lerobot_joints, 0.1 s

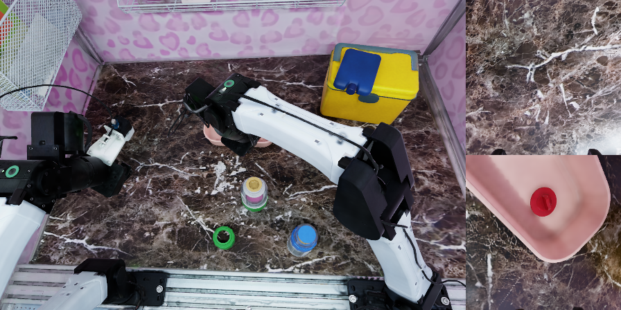R joints 51 128 118 -74 28 -1, 346 -1 132, 40 -24 -88, 68 -57 46, 28. L joints -1 55 50 -56 -1 27, 237 301 174, 48 1 -88, -41 -88 -23, 51. Camera -4 -8 699, 46 9 -88, 4 -100 -8
{"right_j1.pos": 50.9, "right_j2.pos": 127.8, "right_j3.pos": 117.8, "right_j4.pos": -74.3, "right_j5.pos": 27.7, "right_j6.pos": -1.2, "right_grip.pos": 31, "left_j1.pos": -0.7, "left_j2.pos": 55.0, "left_j3.pos": 50.4, "left_j4.pos": -55.6, "left_j5.pos": -0.6, "left_j6.pos": 27.5, "left_grip.pos": 55}

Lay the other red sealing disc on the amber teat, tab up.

{"right_j1.pos": 45.2, "right_j2.pos": 130.0, "right_j3.pos": 119.2, "right_j4.pos": -71.7, "right_j5.pos": 14.7, "right_j6.pos": -17.1, "right_grip.pos": 29, "left_j1.pos": -0.7, "left_j2.pos": 55.0, "left_j3.pos": 50.4, "left_j4.pos": -55.6, "left_j5.pos": -0.6, "left_j6.pos": 27.5, "left_grip.pos": 56}
